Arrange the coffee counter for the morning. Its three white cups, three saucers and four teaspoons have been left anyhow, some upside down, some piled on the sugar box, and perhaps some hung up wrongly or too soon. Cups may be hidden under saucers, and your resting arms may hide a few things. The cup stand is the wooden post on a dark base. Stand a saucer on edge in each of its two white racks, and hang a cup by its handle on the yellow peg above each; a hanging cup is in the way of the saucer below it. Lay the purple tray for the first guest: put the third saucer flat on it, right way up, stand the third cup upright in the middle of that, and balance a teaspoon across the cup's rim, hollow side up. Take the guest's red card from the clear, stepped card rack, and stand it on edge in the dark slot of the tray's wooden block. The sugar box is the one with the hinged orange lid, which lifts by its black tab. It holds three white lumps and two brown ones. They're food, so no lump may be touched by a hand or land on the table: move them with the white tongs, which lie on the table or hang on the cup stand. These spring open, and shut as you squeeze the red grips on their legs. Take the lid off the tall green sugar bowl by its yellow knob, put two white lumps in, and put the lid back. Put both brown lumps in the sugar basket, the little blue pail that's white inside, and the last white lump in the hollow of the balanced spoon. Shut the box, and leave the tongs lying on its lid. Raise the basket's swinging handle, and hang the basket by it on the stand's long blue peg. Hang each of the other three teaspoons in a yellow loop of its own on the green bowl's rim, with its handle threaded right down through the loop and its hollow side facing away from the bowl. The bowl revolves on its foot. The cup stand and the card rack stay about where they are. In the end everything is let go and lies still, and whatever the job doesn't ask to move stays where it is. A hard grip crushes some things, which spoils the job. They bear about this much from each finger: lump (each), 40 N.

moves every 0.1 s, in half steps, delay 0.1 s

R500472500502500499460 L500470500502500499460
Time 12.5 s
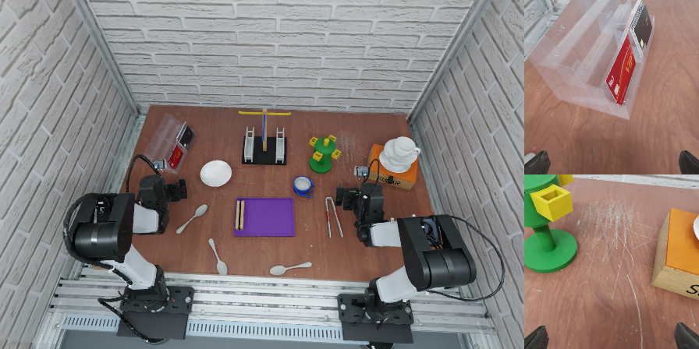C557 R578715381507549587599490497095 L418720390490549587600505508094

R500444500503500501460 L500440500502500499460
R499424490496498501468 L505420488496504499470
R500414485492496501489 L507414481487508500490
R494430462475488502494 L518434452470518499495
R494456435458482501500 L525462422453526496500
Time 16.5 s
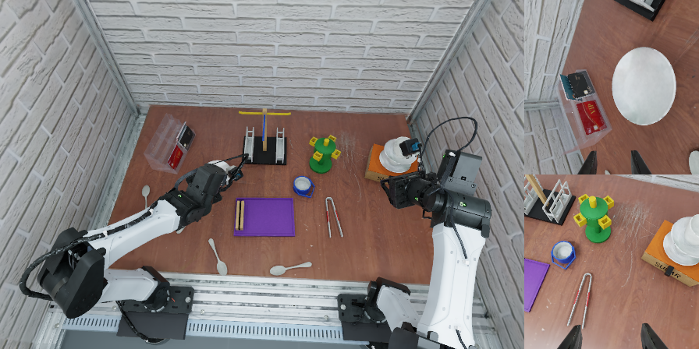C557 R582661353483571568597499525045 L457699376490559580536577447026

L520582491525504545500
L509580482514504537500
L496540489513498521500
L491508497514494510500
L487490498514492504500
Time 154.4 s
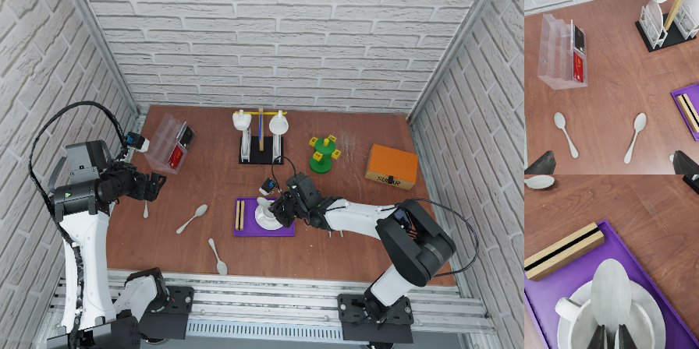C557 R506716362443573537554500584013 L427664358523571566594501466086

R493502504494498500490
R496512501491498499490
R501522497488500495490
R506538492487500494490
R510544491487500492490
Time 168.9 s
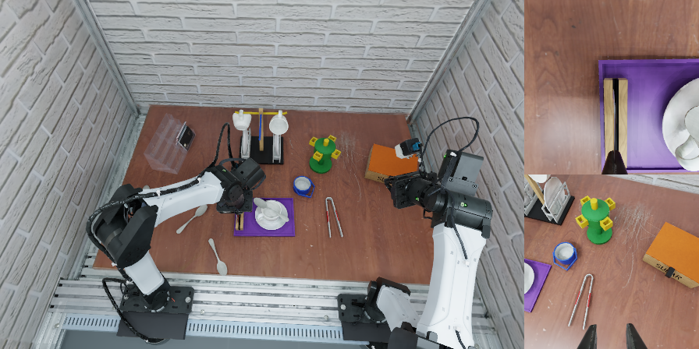C557 R582661353482570569597500526024 L481715359502597525600498497000

L504508501
L504508499
L502508499
L502504499
hold
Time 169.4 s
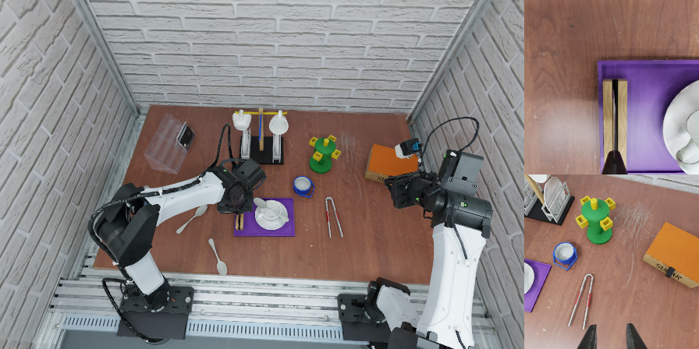C557 R582661353482570569597500526024 L481716359502597525600499498000

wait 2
L504490499
L504480499
L504484499
L507486502
L507494502
L507500502
L506504500
L506504500
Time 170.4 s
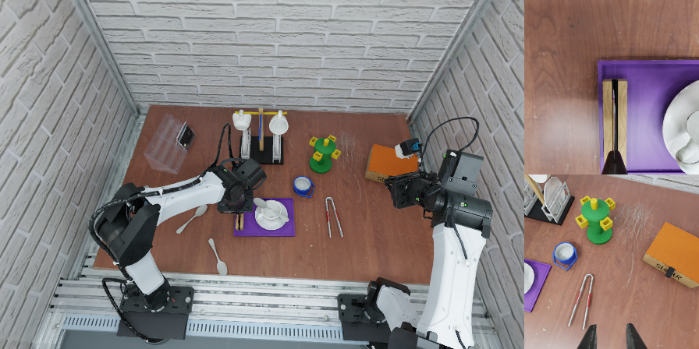C557 R582661353482570569597500526024 L481716359502597525600499498000

L504504499
L503502497
L503502497
L503502495
L503502495
L501502496
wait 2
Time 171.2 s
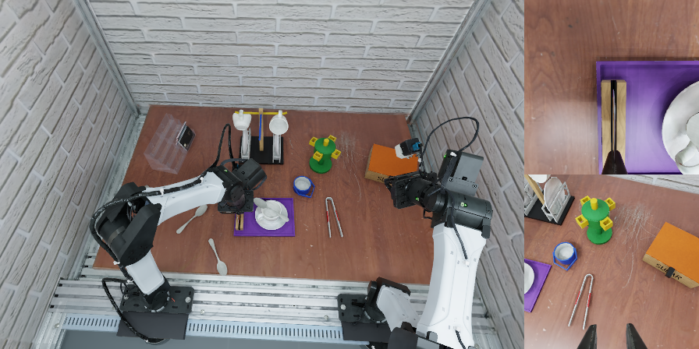C557 R582661353482570569597500526024 L481717359502597524600498498000

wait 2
L502504499
L503508501
L503514501
L503516501
L502518499
L501518502
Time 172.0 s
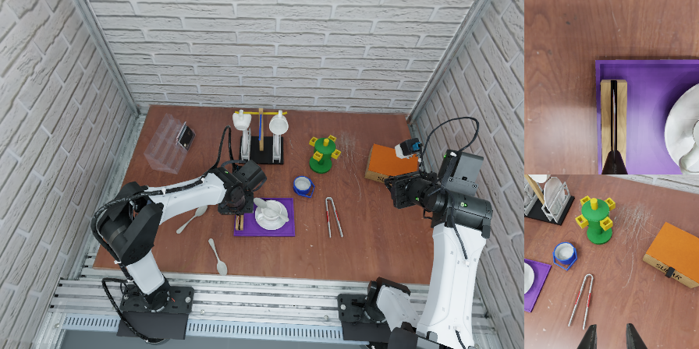C557 R582661353482570569597500526024 L481719359502597524600498498000

L501514502
L501508502
L503504501
hold
hold
